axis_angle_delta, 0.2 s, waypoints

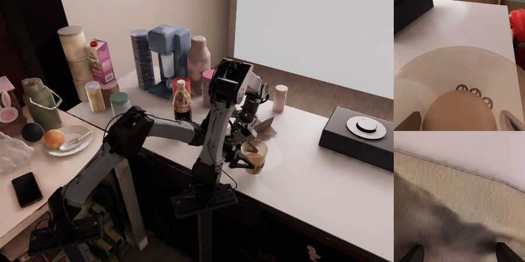R 279 -465 18, 15 13 -98, 69 -73 0, 70. L 71 -420 81, -51 -77 -38, -83 55 2, 79. Camera -616 -38 837, 75 -20 -63, -28 -96 -2

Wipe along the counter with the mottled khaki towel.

right position: 0.3 1.7 -1.4; rotation: 0.90 0.22 0.38 3.9; gripper: 7.0
left position: -0.2 -1.1 -1.0; rotation: -0.12 -0.31 0.94 2.7; gripper: 7.9
